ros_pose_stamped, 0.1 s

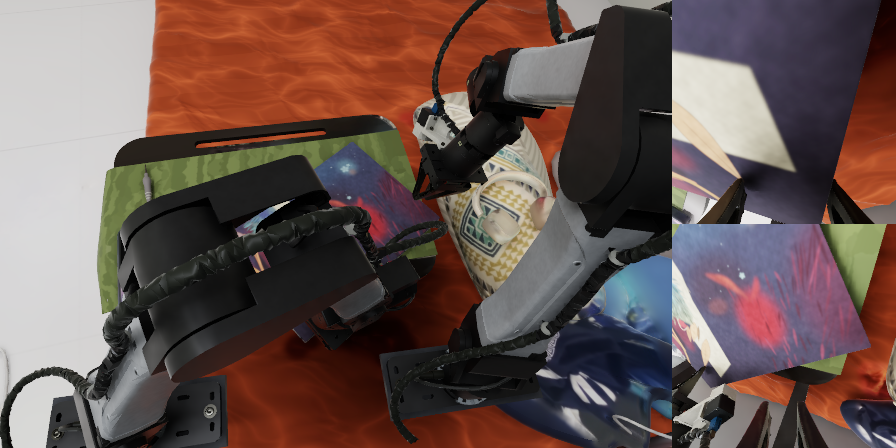R 286 -224 135, -4 34 -94, 8 -94 -34, 21. L 134 -26 24, 20 19 -96, -78 -56 -27, 58. Camera -23 7 706, 42 -12 -90, -14 -99 7
right_pose: {position: {x: 0.2862, y: -0.2243, z: 0.1347}, orientation: {x: -0.984, y: -0.044, z: 0.012, w: 0.171}}
right_gripper: {position: 0.0206}
left_pose: {position: {x: 0.1336, y: -0.0255, z: 0.0242}, orientation: {x: -0.882, y: 0.450, z: -0.043, w: 0.132}}
left_gripper: {position: 0.0580}

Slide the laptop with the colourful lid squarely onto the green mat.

right_pose: {position: {x: 0.2861, y: -0.2243, z: 0.1343}, orientation: {x: -0.984, y: -0.043, z: 0.012, w: 0.171}}
right_gripper: {position: 0.0204}
left_pose: {position: {x: 0.1568, y: 0.0279, z: 0.0344}, orientation: {x: -0.857, y: 0.474, z: -0.050, w: 0.194}}
left_gripper: {position: 0.0563}
